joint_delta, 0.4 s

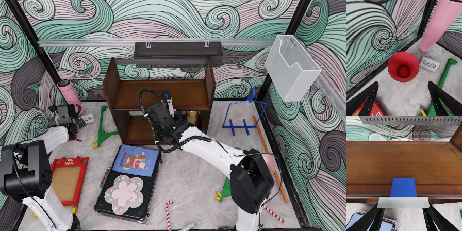R joints 46 104 87 -24 37 26, 418 -29 253, 87 -1 -50, -1 -100 1, 72. L joints 9 105 66 -8 -27 -25, 453 453 130, 54 55 -64, 71 -70 0, 99. Camera -127 -54 880, 65 0 -76, -1 -100 -1

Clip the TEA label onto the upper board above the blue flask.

R499501496502503503519 L500500500500500500501
